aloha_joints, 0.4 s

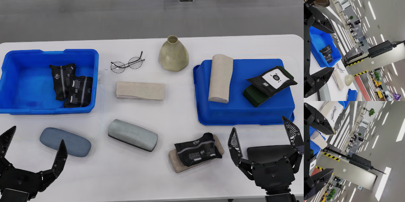R joints 37 -4 -10 -119 16 -25 4, 394 -242 263, 98 14 17, 6 -90 43, 104. L joints 41 9 12 -128 -10 -9 -11, 389 266 229, 98 -16 -7, -18 -89 -42, 104. Camera 136 7 852, 46 -1 -89, -3 -100 0
[0.714, 0.150, 0.215, -2.237, -0.182, -0.153, -0.198, 1.00, 0.638, -0.074, -0.166, -2.073, 0.277, -0.442, 0.065, 1.00]

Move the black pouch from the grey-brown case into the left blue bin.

[0.771, 0.326, 0.209, -2.301, -0.711, -0.093, -0.060, 1.00, 0.704, -0.157, -0.203, -2.215, 0.877, -0.278, -0.109, 1.00]
